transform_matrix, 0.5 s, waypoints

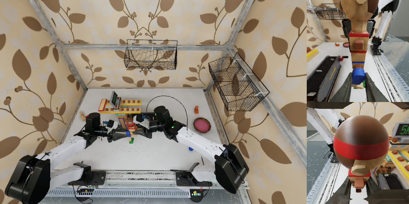R 200 27 241, 0 94 -33, 100 0 0, 31. L 199 84 199, 0 -99 -16, -100 0 0, 30. Camera -112 -76 867, 63 1 -78, 1 -100 0
right matrix: 0.003 1.000 0.004 0.200 0.333 -0.005 0.943 0.027 0.943 -0.001 -0.333 0.241; gripper: 0.031
left matrix: 0.004 -1.000 -0.004 0.199 -0.159 0.003 -0.987 0.084 0.987 0.004 -0.159 0.199; gripper: 0.030

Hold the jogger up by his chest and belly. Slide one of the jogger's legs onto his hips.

right matrix: -0.001 1.000 0.005 0.199 0.337 -0.005 0.942 0.027 0.942 0.002 -0.337 0.241; gripper: 0.006
left matrix: 0.006 -1.000 -0.006 0.201 -0.151 0.005 -0.989 0.084 0.989 0.007 -0.151 0.204; gripper: 0.005
